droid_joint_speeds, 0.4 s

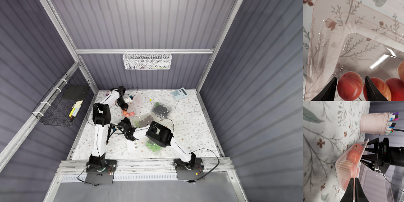R joints 65 137 86 24 45 -71, 351 177 60, 90 28 -34, 32 12 94, 4. L joints -10 141 123 -69 4 39, 482 211 34, 5 -7 -100, -75 -66 1, 52. Camera -129 -41 889, 63 -1 -78, -2 -100 0

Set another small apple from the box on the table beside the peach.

[0.00, 0.00, 0.00, 0.00, 0.00, 0.00, 1.00, 0.00, -0.02, -0.05, 0.04, 0.01, 0.01, 0.45]
